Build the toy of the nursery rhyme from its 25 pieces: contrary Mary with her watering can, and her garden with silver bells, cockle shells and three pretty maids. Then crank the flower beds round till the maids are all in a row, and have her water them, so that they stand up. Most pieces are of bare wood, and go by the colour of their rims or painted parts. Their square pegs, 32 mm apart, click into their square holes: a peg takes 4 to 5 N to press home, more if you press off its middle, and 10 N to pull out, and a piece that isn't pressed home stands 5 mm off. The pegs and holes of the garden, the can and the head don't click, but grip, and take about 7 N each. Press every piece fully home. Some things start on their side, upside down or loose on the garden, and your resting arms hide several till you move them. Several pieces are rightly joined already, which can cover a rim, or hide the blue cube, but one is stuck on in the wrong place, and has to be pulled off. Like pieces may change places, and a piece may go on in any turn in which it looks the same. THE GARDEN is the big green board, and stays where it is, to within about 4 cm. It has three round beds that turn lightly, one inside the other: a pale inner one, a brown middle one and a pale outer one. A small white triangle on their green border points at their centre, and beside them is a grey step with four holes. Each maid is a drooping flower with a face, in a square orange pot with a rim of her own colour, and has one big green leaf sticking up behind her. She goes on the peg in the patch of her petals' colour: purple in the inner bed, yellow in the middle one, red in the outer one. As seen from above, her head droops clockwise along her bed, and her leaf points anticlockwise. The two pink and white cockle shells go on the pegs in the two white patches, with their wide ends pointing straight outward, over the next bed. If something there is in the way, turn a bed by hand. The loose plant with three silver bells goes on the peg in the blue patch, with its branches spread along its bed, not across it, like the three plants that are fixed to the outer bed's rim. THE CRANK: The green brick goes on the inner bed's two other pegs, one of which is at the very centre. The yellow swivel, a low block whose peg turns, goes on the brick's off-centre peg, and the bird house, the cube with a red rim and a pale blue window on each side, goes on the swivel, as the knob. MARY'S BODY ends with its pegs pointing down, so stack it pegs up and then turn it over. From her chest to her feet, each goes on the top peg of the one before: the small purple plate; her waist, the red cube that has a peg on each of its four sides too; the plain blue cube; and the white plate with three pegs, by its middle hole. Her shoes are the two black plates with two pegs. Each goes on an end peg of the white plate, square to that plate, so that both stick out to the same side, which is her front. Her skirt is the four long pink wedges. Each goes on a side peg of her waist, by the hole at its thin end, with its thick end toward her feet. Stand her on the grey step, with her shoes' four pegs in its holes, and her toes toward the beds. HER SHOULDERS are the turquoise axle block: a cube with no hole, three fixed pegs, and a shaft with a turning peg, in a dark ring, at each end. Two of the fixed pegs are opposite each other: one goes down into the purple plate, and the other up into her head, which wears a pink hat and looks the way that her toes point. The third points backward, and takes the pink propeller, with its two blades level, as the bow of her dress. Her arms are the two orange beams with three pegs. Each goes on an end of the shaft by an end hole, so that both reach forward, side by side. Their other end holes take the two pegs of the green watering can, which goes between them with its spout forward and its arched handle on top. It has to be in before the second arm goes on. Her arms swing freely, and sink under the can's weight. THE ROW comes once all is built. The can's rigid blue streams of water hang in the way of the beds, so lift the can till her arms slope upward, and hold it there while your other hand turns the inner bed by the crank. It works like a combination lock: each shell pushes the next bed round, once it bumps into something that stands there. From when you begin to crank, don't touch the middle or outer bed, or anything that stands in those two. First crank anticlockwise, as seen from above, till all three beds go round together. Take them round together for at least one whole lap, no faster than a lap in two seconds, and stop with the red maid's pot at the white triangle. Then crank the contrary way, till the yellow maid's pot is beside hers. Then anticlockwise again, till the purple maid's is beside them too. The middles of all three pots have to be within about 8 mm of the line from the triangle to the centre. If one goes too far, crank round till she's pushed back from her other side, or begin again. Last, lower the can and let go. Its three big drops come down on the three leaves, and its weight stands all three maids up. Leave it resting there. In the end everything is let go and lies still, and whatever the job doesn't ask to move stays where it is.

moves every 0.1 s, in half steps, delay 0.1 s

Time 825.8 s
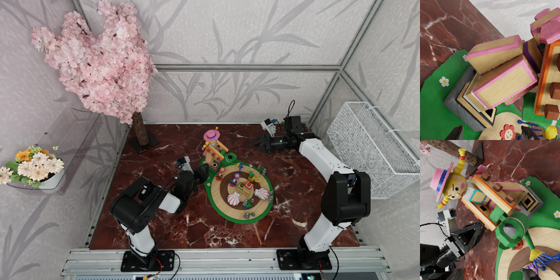C550 R546669384415546525552579531049 L496700377544524587560421491045

L512364529547500469500
L507368525542498472500
L506376523539496475500
L503382523537496476500
L503384523537494476500
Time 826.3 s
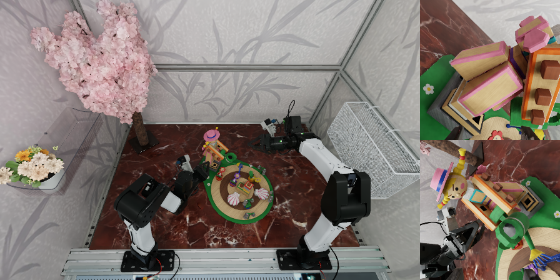C550 R546669384415546525552579531049 L497697378546519587557419487045

L503384523537494476500
L503386523536494477500
L503388523536496477500
L503388523534496478500
L503388523534496478500
L502390522534494478500
L502390522534494478500
L502392522534494478500
L502390522534494478500
L502390522534494478500
L502390522534494478500
L502390522534496478500
L502392522534496478500
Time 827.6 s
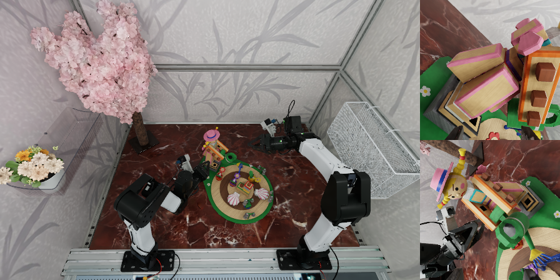C550 R546669384415546525552579531049 L497696378546517587556419486045

L501398517532496480500
L498406514530496479500
L498408514528494481500
L497410515528494481500
L498412514526496482500
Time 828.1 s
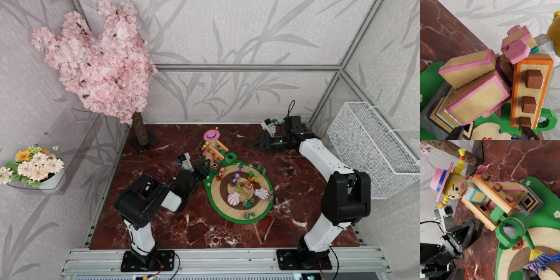C550 R546669384415546525552579531049 L497694379547514587555418484045

L498412514528496483500
L498412514528496483500
L498412514528496483500
L498412514528496483500
L498412514528496483500
L498412514528496483500
L498412514528496483500
L497416512525496483500
L496432508522496486500
L495456504514496489500
L494476502508496494500
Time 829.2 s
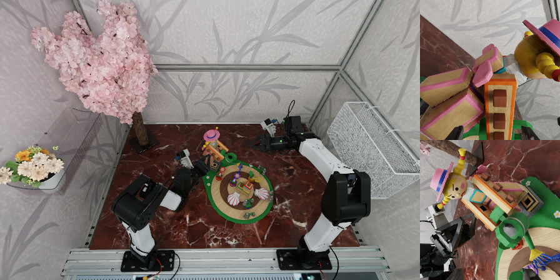C550 R546669384415546525552579531049 L498685381547504588551417477045

L496482501506498495500
L496484501506498495500
L496484501506498495500
L496484501506498495500
L496484501506498495500
L496486501505498496500
L496488501
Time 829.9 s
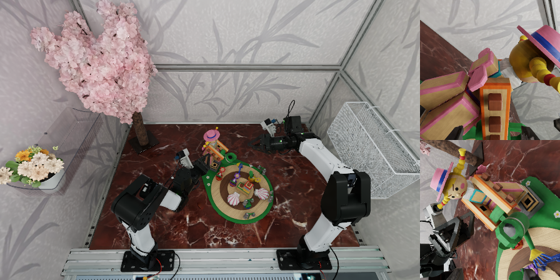C550 R546669384415546525552579531049 L498684381546502589550417476045

L497490500
L497492500
L497492500
L497492500
L502492509
L505494516
L509494524
L511502527
L507516522
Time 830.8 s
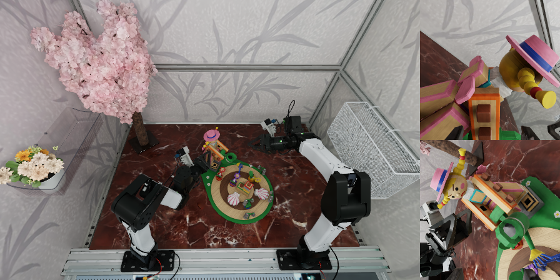C550 R546669384415546525552579531049 L499680383546498589548417473045

L506522518
L503522510
L503520508
L501522504
L501522504
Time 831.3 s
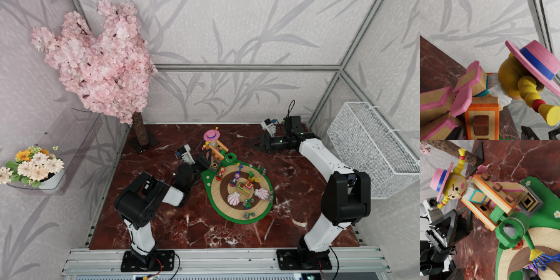C550 R546669384415546525552579531049 L499680385546498589548417473045

L501522504
L502522503
L502522503
L502522503
L501522504
L502522503
L502518503
L502512503
L502512503
L502512503
L502512503
L502512503
L501512502
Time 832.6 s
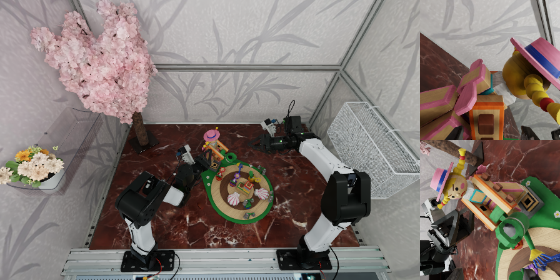C550 R546669384415546525552579531049 L500682385546500589549417474045

L500510500
L500506500
hold
hold
L505504513
L513506526
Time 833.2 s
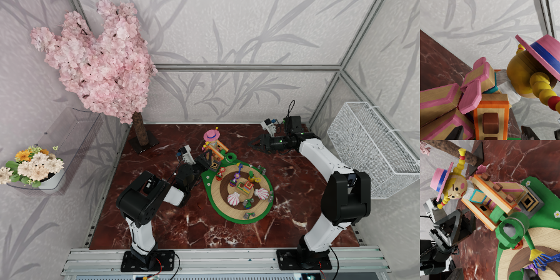C550 R546669384415546525552579531049 L500683386546500589549417475045

L513504530
L513506526
L505506513
L501508507
L498508501
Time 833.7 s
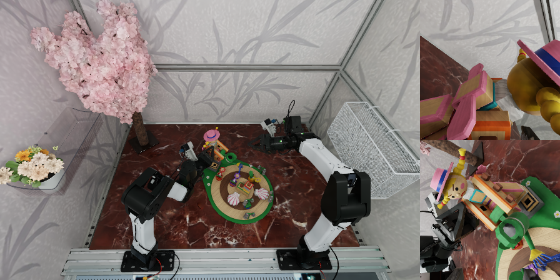C550 R546669384415546525552579531049 L502683390546499589549417474045

L498508501
L498508501
L498506501
L498506501
L498506501
L498506501
L498506501
L498504501
L500504500
L500504500
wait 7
L500502500500500500460
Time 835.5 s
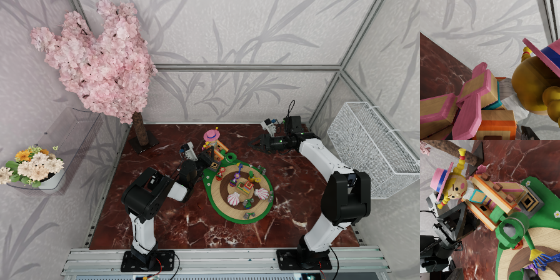C550 R546669384415546525552579531049 L502683390546500589549417475045

L500500500500500500460
L500502500500500500470
L500502500500500500470
L500500500500500500470
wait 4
R491506495507494492500
R483510488512490483500
R471518477522478467500
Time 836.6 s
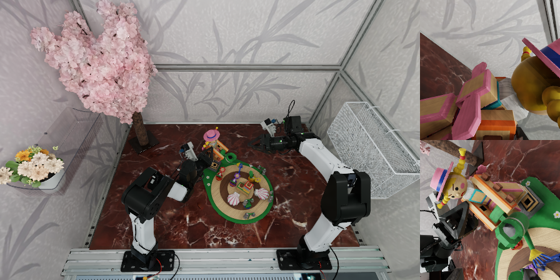C550 R546670384415547525553578533049 L502683390546500589549417475030

R460522465531470455500
R458522457538460448505
R465526452541456442505
R478526449541452439500
R485526446541448439500
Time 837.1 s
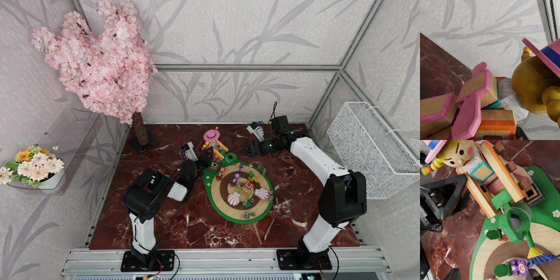C550 R536674376426565517560552561054 L502683390546500589549417475030

R494522444541446439500
R498520443540442441500
R506514442538440442500
R510508441537438443500
R517506444535436444500
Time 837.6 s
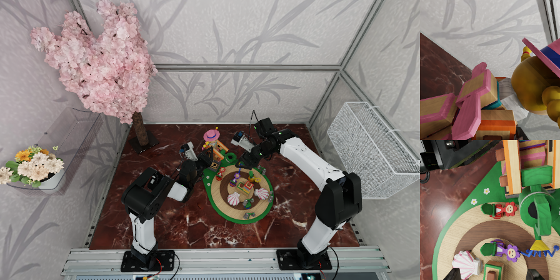C550 R532679366446583511543517589054 L502683390546500589549417475030

R521504443532434444500
R525498445531432445500
R529494447529432447500
R533494448528430448500 L500502500498500497490
R537492450525430447500 L500502500496500495490
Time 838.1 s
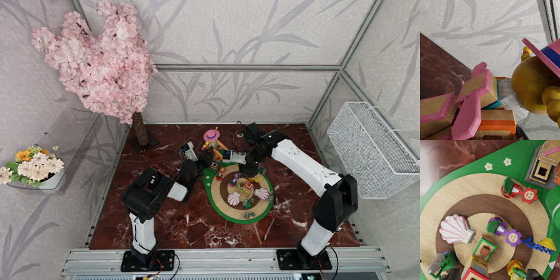C550 R533681357469595508503492600054 L502683390546500589549416475031

R538490455524428446500 L500500500493500488490
R539488456522428447500 L500502500491500482490
R540490461519426447500 L500502500487500474490
R546494464516428446500 L500500500484500470490
R546500471515430448500 L500500500482500464490
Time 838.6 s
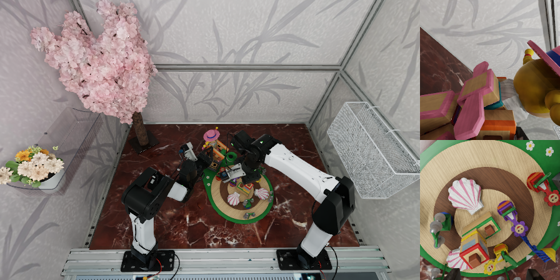C550 R536682350492599513457485589054 L502683390546500589540411480031

R546506477512432447500 L500500500478500459490
R545524483509442453500 L500500500476500453490
R546540487504450453500 L500500500475500451490
R542544492500464464500 L500500500472500448490
R531538501500476474500 L500500500472500445490
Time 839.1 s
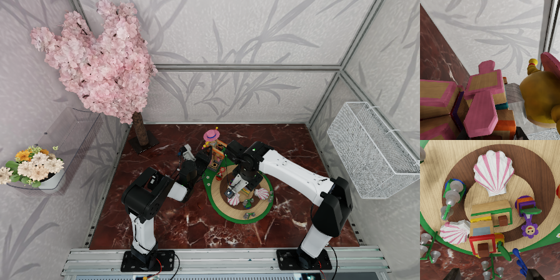C550 R541688348510598518426495567054 L502683390546500589513401493030

R521524501500486484500 L500500500472500445490
R516512498500494490500 L500500500472500445490
R516506495498498491500 L500502500472500448490
R517504492497498490500 L500502500473500450490
R518504491497498490500 L500500500476500453490
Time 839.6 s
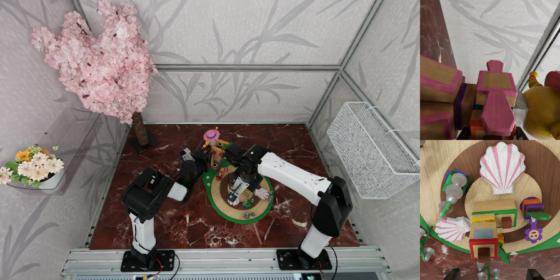C550 R541689349510597520424495565054 L502683390546500589485401507030

R518504491497498490500 L500502500477500457490
R518504491497498490500 L500502500480500462490
R518504491497498490500 L500502500481500466490
R518504491497498490500 L500502500485500474490
R518504491497500490500 L500502500488500481490
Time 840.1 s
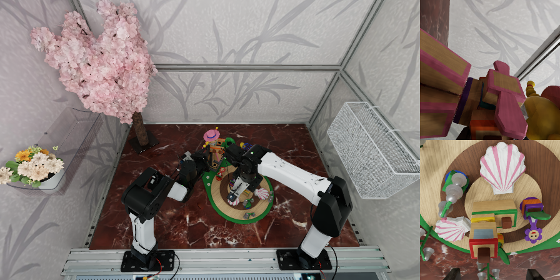C550 R541689349511597520423495564054 L502683390546500589464409518030

R518504491497500490500 L500502500493500488490
R518504491495500491500 L500502500494500492490
R517504489495500491500 L500502500496500495490
R515506490495500491500
R514506489495498491500
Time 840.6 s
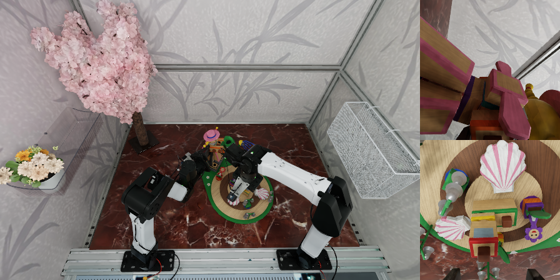C550 R541689349511597520423495564054 L502683390546500589460410520030

R517504489495500491500
R517504489495500491500
R517504489495500491500
R515504490495500491500
R517506489495500491500
R514506492497500492500
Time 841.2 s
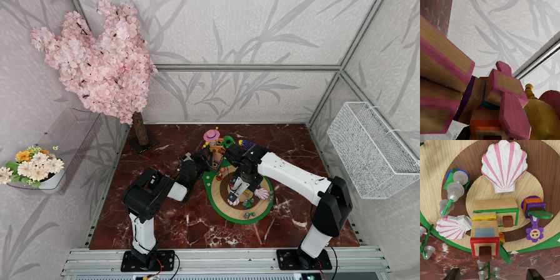C550 R541689349512597520423496564054 L502683390546500589460411520031

R512504493497500492500
R511504491497500492500
R511506491497500492500
R511506491496500495500
R511506491496500495500
R511506491496500495500
R509504493
R508504494
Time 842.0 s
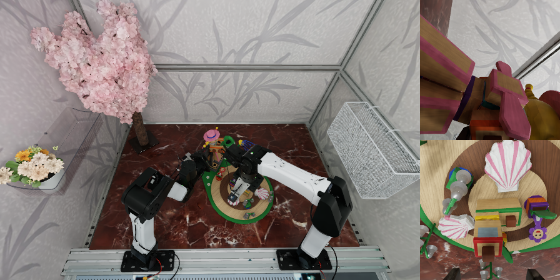C550 R542690348513597519423498564054 L502683390546500589460411520031

R508502494
R508502494
R508502494
R508502494
R507502492
R507502492
R506502495
R506500495
R506500495
R509516498
R511532501
R512546506
R507548512
R502540519
R498534520
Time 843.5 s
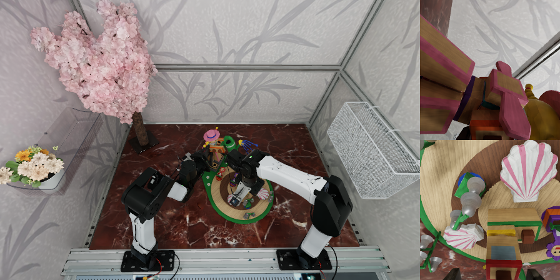C550 R545698347516597517423502564054 L502683390546500589460411520031

R496528518
R497524515
R499518511
R497512510
R499510506
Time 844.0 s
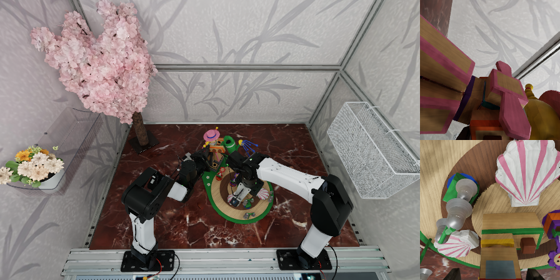C550 R545701349514597519423498564054 L502683390546500589460411520031

R499508506
R501510504
R502508503
R502508503
R502508503
R501508502
R501510502
R501508502
R501508502
R501508502
R501508502
R501508502
R501508502
R501506502
R501504502
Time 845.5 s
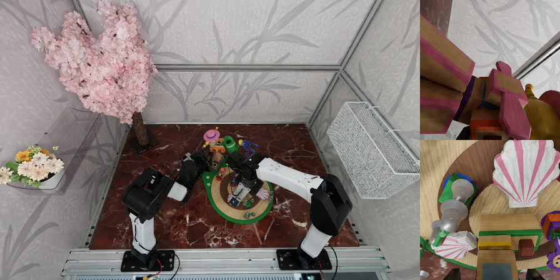C550 R545701349514597519423499564054 L502683390546500589460411520031

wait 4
R500502503
R499502506
R499502506500502500460
R499498506500502500460
R498496504502500499464
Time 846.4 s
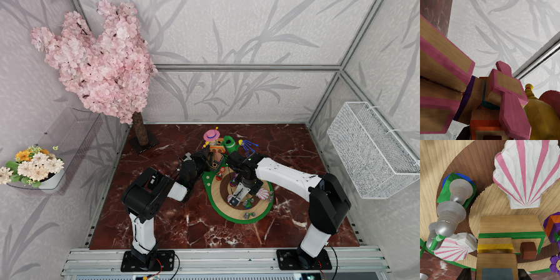C550 R545702350514597518423499564031 L502683390546500589460411521031

R500496503500500500470
R500496503500500500470
R500496503500500500470
R500496503
R500496503
R500496503
R498496501
R498496501
R498496501
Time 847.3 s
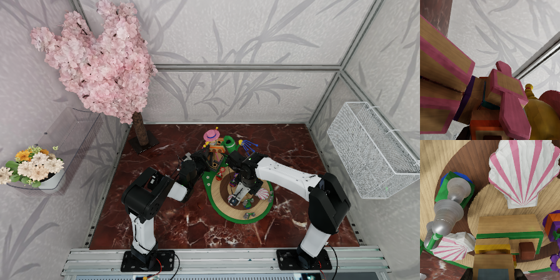C550 R545702350515597518423500564031 L502683390546500589460411521031

R498496501
R498496501
R498496501
R498496501
R498496501
R498496501
R498496501
R498496501
R498496501
hold
R503508498496500501490
R509518495490500500490
R511518511494500499490
R513516526499500498490
R506516533500500500490
R497516538500498503490
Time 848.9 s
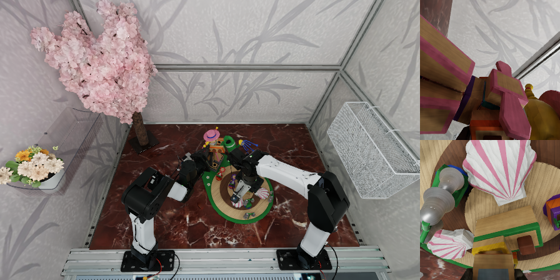C550 R546702353514598517424500565031 L502683390546500589460411521031

R485516542
R475518543499496506490
R464520536498496507490
R457520529498494507490
R451522518495494507490
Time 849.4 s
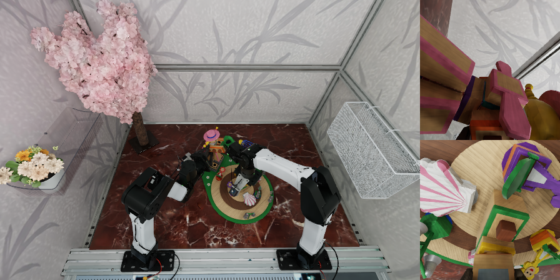C550 R544702360514598516424500565031 L502683390546500589460411521031

R446524509495496507490
R445524498494496505490
R442526484491496505490
R440528469489498506490
R439528454487498505490
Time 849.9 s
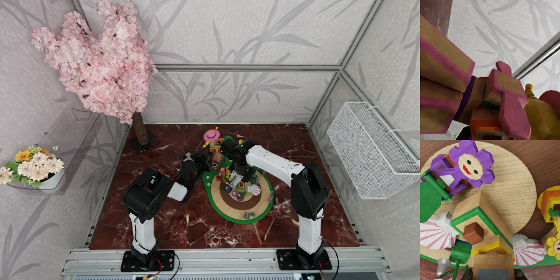C550 R536702363514598516423500564031 L502683390546500589460411521031

R452530439484498502490
R463530427480500498490
R483530420478502494490
R495528410477502493490
R512528405476502489490
